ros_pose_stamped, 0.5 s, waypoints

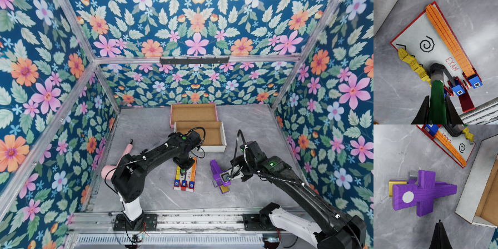R 202 -151 151, 29 41 -86, 81 38 45, 0. L 244 81 95, 0 0 -100, -68 -73 0, 20. Camera -107 50 910, 61 1 -79, 0 -100 -2
right_pose: {position: {x: 0.2016, y: -0.1514, z: 0.1509}, orientation: {x: 0.494, y: 0.829, z: 0.261, w: 0.019}}
right_gripper: {position: 0.0000}
left_pose: {position: {x: 0.2439, y: 0.0808, z: 0.0950}, orientation: {x: 0.930, y: -0.368, z: 0.002, w: 0.001}}
left_gripper: {position: 0.0197}

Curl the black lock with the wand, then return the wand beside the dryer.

right_pose: {position: {x: 0.2013, y: -0.1516, z: 0.1505}, orientation: {x: 0.495, y: 0.829, z: 0.259, w: 0.021}}
left_pose: {position: {x: 0.2363, y: 0.0803, z: 0.0940}, orientation: {x: 0.991, y: -0.135, z: 0.000, w: 0.003}}
left_gripper: {position: 0.0000}
